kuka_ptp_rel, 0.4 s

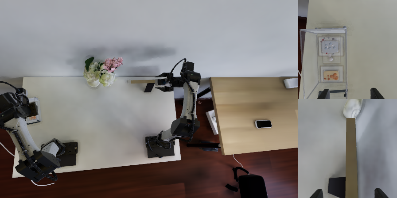R joints -14 97 95 -85 -51 -113, 329 -257 259, 22 74 -63, 94 2 35, 57. L joints 33 68 54 -57 9 23, 226 427 141, 36 6 -93, 16 -99 0, 46. Camera 4 -6 1158, 24 -21 -95, -8 -98 19

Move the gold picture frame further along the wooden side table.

R: PTP_REL {A1 0.62, A2 2.76, A3 -4.41, A4 7.38, A5 -0.34, A6 0.09}
R: GRIP(56.6)
L: GRIP(45.4)
